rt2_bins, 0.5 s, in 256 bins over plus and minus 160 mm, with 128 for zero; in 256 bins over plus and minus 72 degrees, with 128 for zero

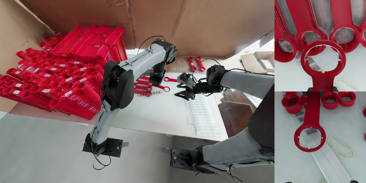R 344 -167 64, 21 73 -65, 96 -29 -2, 62. L 374 -34 72, -3 2 -100, 94 -33 -3, 20. Camera 43 2 551, 48 13 -87, 13 -99 -8

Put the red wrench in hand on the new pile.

0 125 130 129 128 128 127 87 127 129 128 128 128 128 212
